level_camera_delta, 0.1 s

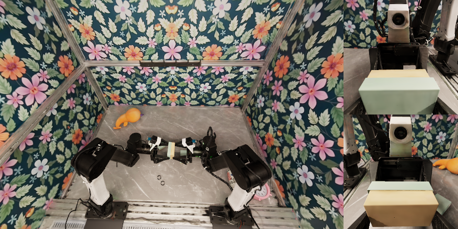R 0 702 362, -100 6 7, 7 4 100, 75. L -39 703 364, 99 5 -9, -9 -4 -100, 81. Camera 853, -2 74 67, 100 3 0

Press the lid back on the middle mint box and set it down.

R499496500503499501497 L506491504501499496497
